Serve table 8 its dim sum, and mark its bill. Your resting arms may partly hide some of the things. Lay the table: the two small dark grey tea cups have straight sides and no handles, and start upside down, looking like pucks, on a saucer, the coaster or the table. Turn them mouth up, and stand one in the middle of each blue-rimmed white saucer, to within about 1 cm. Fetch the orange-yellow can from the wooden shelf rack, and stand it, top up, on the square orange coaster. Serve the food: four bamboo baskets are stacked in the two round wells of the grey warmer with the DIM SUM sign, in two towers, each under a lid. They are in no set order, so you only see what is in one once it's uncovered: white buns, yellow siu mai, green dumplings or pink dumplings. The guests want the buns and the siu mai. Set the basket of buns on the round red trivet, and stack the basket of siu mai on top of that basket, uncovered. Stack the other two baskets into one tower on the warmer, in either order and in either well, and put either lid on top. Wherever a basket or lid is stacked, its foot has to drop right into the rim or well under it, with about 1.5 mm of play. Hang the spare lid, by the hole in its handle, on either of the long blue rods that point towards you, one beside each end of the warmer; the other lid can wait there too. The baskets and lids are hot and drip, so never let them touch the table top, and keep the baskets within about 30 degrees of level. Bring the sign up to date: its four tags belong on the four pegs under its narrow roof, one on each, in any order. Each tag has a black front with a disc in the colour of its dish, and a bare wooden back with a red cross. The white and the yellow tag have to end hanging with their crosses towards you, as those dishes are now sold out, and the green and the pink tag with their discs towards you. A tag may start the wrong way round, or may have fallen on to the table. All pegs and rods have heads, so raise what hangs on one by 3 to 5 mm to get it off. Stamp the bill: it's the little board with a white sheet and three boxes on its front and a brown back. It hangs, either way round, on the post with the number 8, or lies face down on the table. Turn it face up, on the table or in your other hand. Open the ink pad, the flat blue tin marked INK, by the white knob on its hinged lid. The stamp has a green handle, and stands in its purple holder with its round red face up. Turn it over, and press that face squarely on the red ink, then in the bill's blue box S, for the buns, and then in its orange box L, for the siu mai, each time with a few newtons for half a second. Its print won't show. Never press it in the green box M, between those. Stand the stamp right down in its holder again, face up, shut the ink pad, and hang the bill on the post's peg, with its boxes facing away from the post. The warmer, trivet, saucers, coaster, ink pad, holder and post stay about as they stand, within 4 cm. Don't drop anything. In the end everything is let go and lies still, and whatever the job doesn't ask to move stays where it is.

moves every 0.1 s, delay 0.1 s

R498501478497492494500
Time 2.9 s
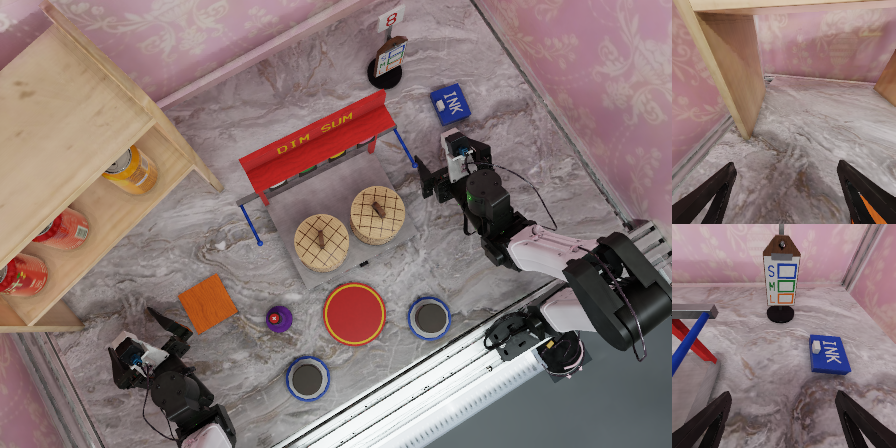C580 R551767333464543583591496541095 L408764247428527564567502574094

R496502456494483489500
R492494440493476485492
R487490434492472482492
R489498428489470478492
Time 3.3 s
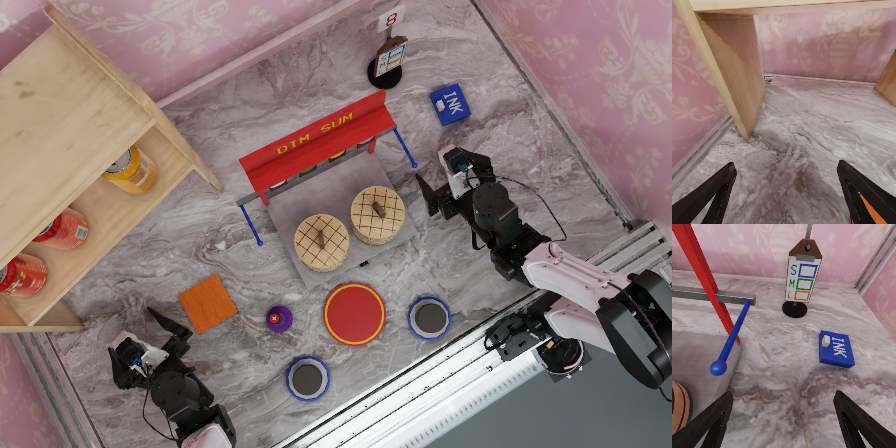C580 R548760319453547575581490557088 L408764247428527564567502574094

R494509422486469473500
R494512419485470471495
R493512417485472471500
R486513420486474471500
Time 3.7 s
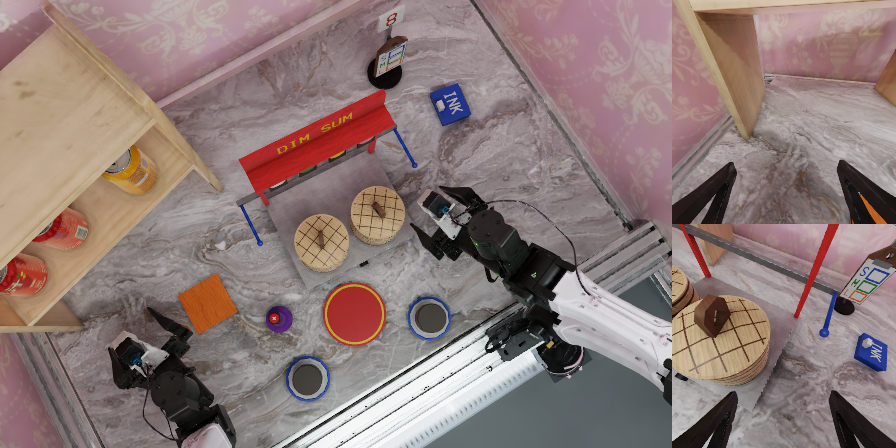C580 R541759294442564550553484583082 L408764247428527564567502574094

R483512425488478472500
R475507434491483476500
R469505440493486479500
R464500443494488483500
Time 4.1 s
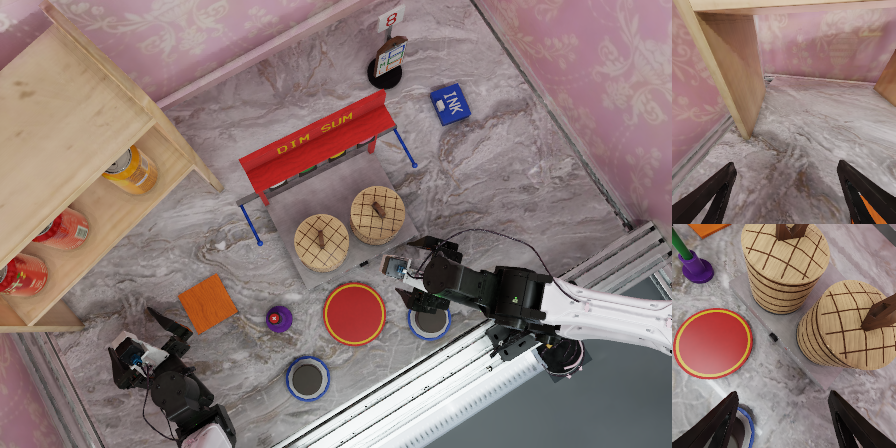C580 R529762269450583524521484597082 L408764247428527564567502574094

R459494443493488487500
R456492443493488488500
R457494442493487487500
R458495440494485486500
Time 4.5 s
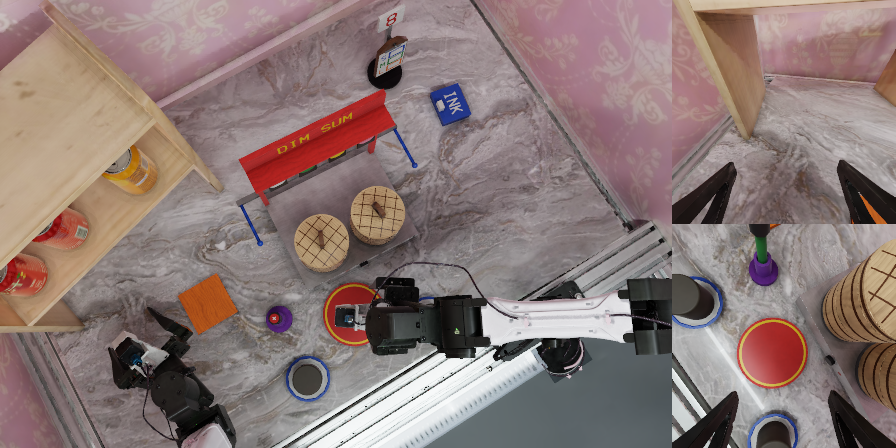C580 R513760250458590511502489599082 L408764247428527564567502574094

R460496440494483485500
R461497441494483485500
R463498442494483485500
R476509458496487487500
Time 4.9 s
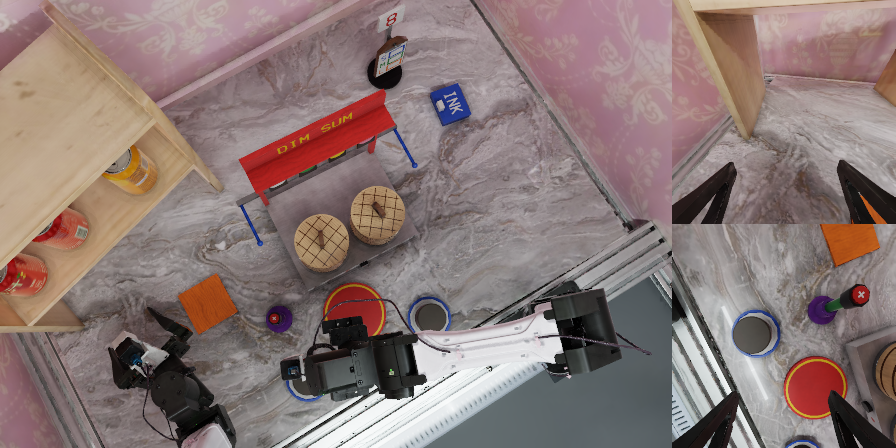C580 R494759231466594499484496599082 L408764247428527564567502574094

R489520473498491489500
R503523490500495491500
R504519496500497494500
R501512497500498497500
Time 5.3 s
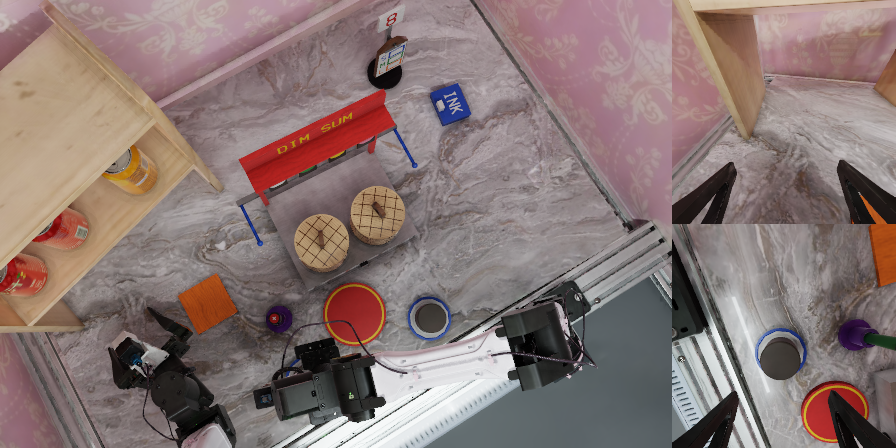C580 R490764224473596495478499597082 L408764247428527564567502574094

R500512498
R500512498
R501511499500498497500
R502510499501498497500
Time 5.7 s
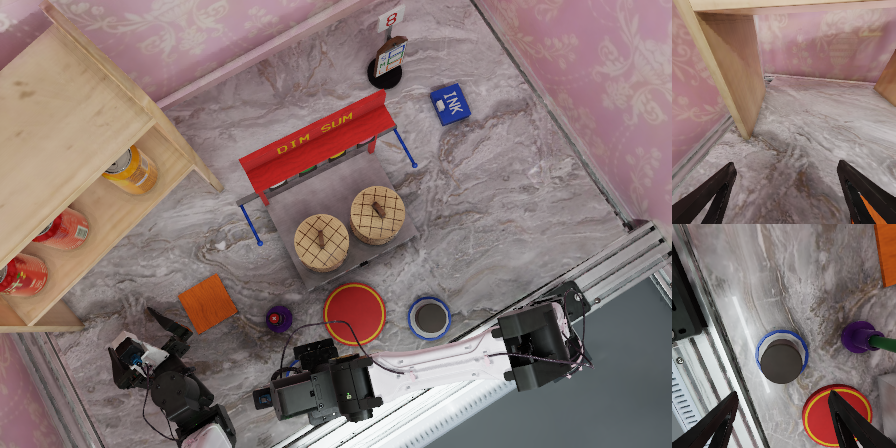C580 R490765224473596494477500597082 L408764247428527564567502574094

R502508499
R502507499
R502507499
R502507499
R502507499
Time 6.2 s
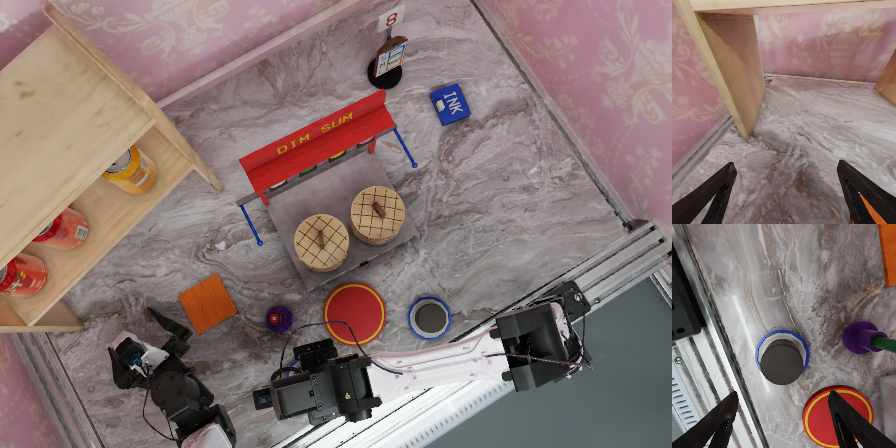C580 R490765224474596494477500597082 L408764247428527564567502574094

R502506499
R501503499
hold
hold
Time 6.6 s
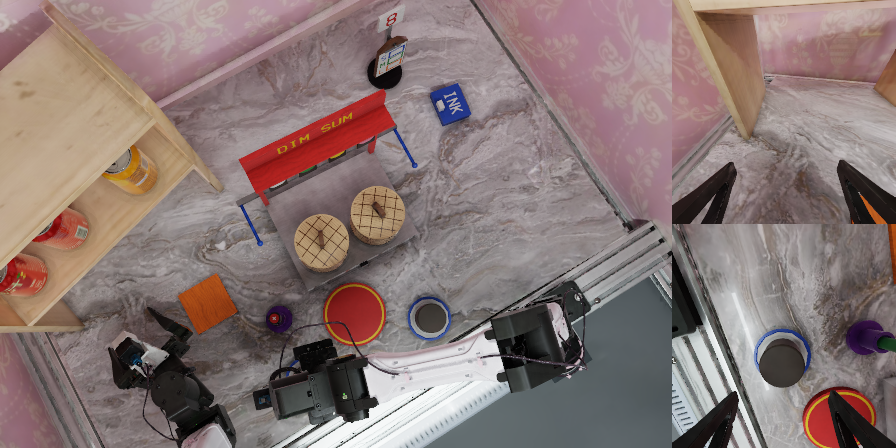C580 R490767224475597495476499597082 L408764247428527564567502574094

hold
R499511498
R497524496
R496531496
R496533497
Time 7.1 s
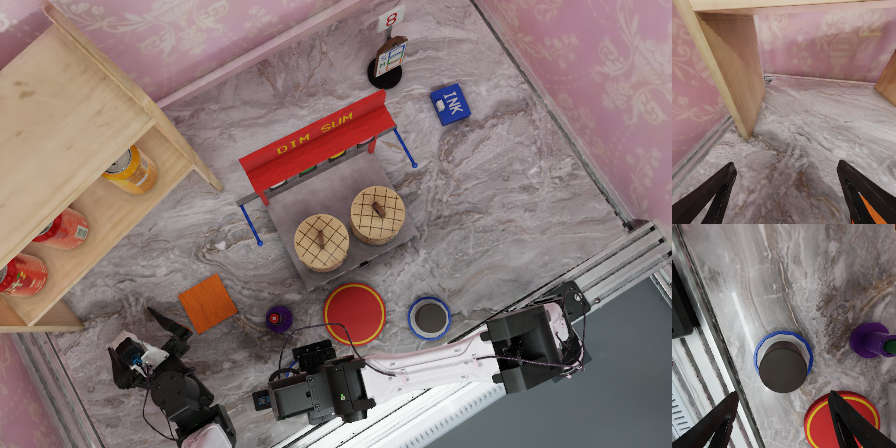C580 R490772223476597495475499597082 L408764247428527564567502574094

R494524497
R492515498
R492510498499501503500
R495510499
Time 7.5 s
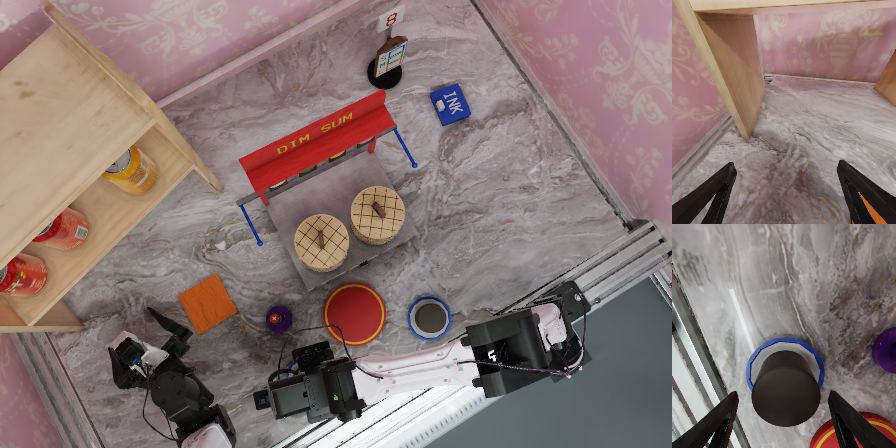C580 R488779222476597495475499597082 L408764247428527564567502574094

R497509499
R499507500
R500504500499501500460
R500502500499501500460
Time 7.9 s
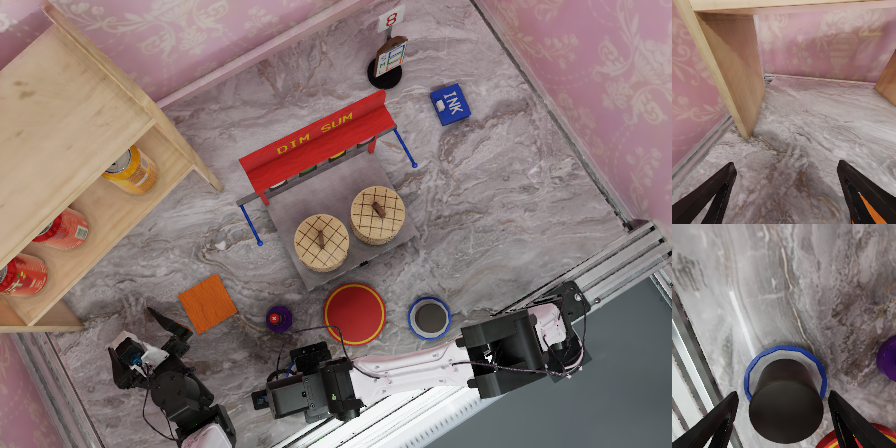C580 R487780222475597494475499597064 L408764247428527564567502574094

R501502500499501500478 L516490502501510500500
R501502500499501500489 L532479504501520501500
R499476503498502502488 L549463508504532502495
R498451506496504503488 L558454512505539503495
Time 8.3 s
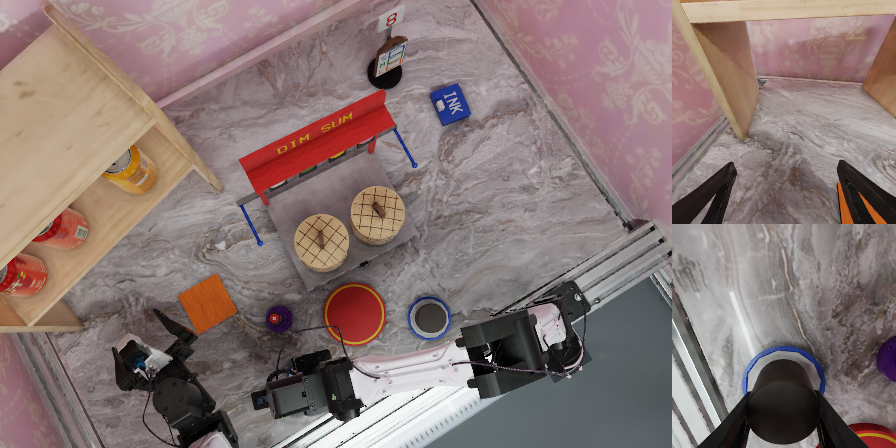C580 R487780222476597494475499597055 L415756247436523574576501565092

R501439513484508506490 L565453515504544503495
R503431519473512510490 L569458514501546503500
R507433527463516513490 L574466508500548502500
R507441526458517513490 L578469501500549502500
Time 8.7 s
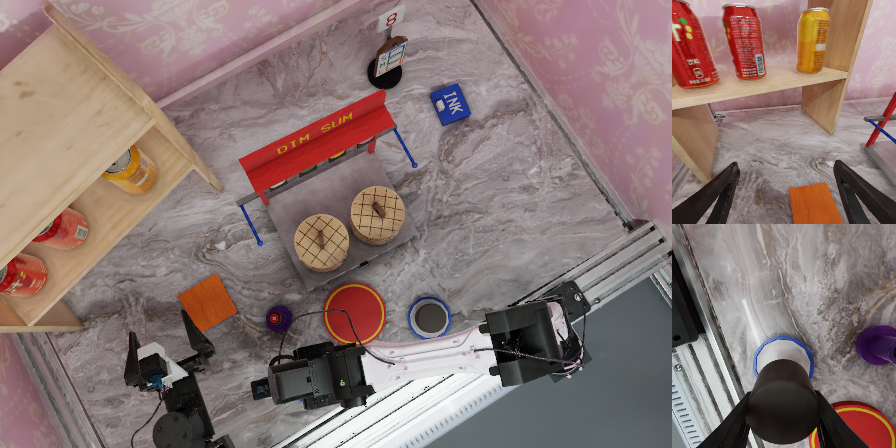C580 R489766228470593480484516597055 L433737250471510595596502529088

R505447518455516513490 L582477489500549502500
R502446512454514515490 L585480481500549502500
R501441511453514516490 L587481474501548502500
R500436513453514518490 L588481469502548503500
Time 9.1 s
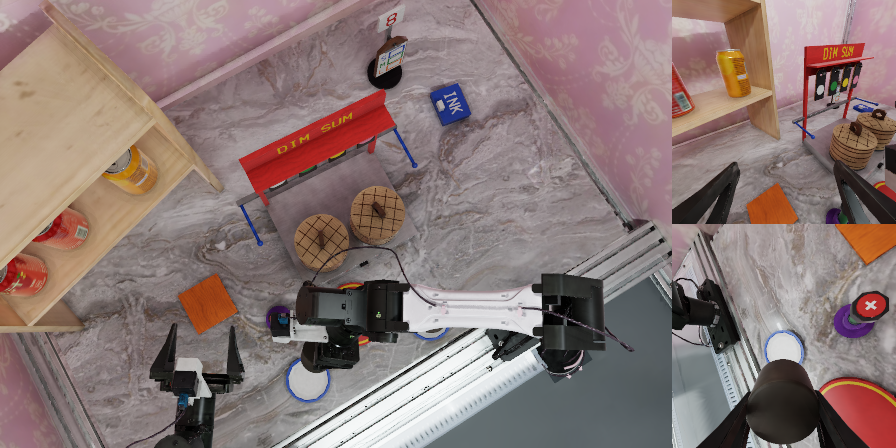C580 R494755238453573450502557582055 L458727245519505598598507480088

R499432514453513519490 L586483468502546502500
R500431515453513520490 L583484468502545502500
R500433514456511520490 L565490483501533501500
R501434514460510520490 L546495498500520500500
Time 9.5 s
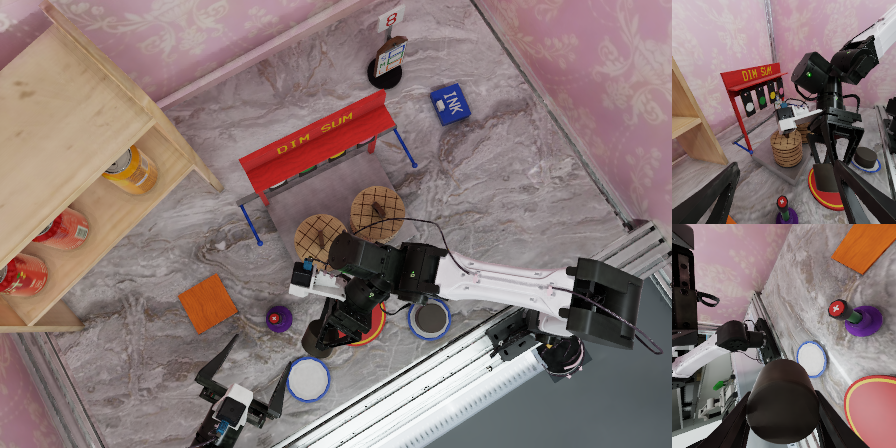C580 R495746245436546438508584553055 L479723237554502584583510446088

R500436513465508519490 L527497506500509500500
R501437512469507518490 L512495510
R501441511474506517490 L504492511502498501500
R503445511478506517490 L503490511503498501500
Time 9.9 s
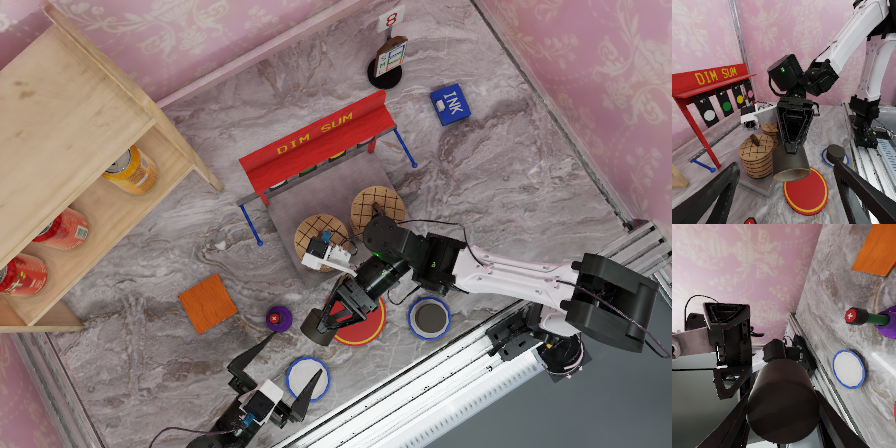C580 R495737249425518436505598521055 L487725239562505578578508438088

R503452509484505515490 L503489508503498501500
R504460508489503513490 L500489505504498500500
R503467508492503511490 L499488503504499500500
R504474508493503509490 L499489501504499500500
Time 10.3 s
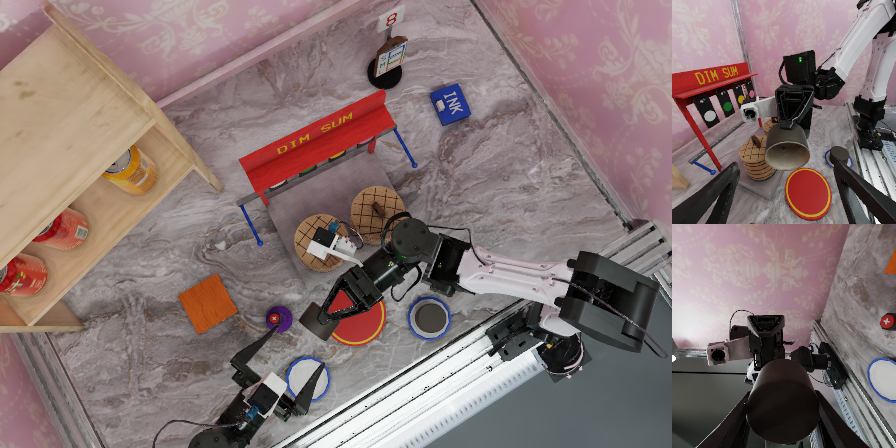C580 R495728250422502438497600507055 L488724240562504579578509438088

R504482507495503507490 L500491501
R504485505497502506490 L500492501
R503487505499502506490 L500493500
R503488504500502505490 L501493500
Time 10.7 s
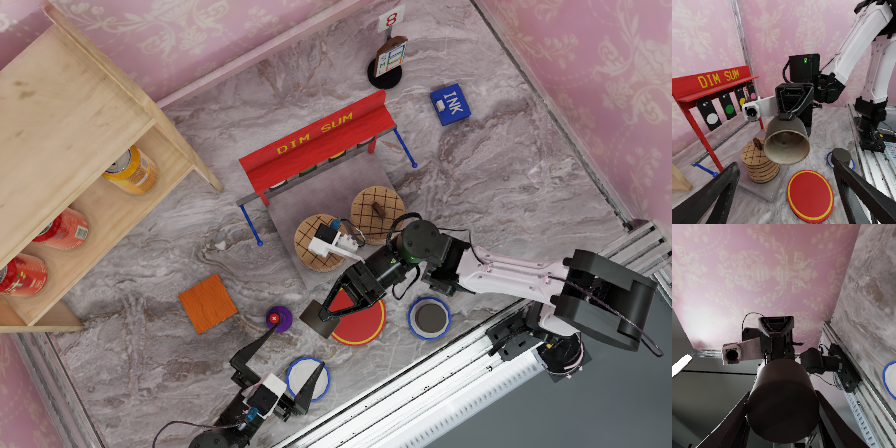C580 R495726251421498438495600502055 L488724241561503579578509439088

R503490504501502505490 L501493500
R503491504501502504490 L501493500
R503491504501502505490 L501493500
R503491504501502505490 L501493500
R503491504501502505490 L501493500
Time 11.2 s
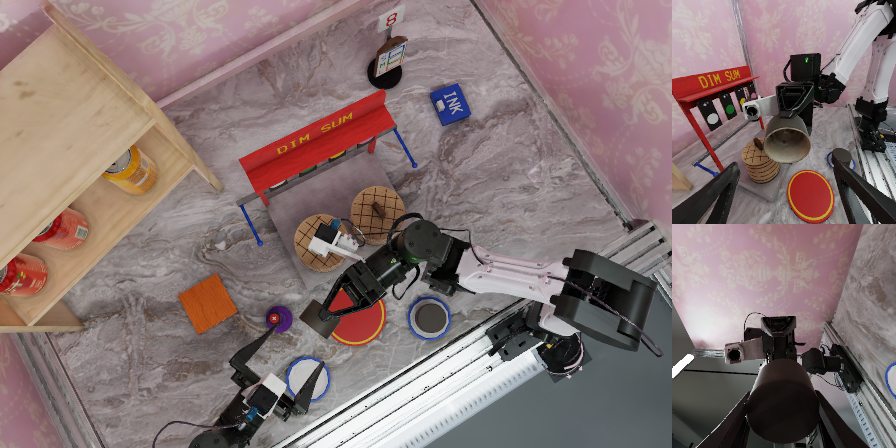C580 R495725251421497438495600502055 L488724241561503579579509439088

R503492504501502504490 L501493500
R503492504501502504490 L501494500
R502492504501501504490 L500495500
R502492504501501504490 L500496500
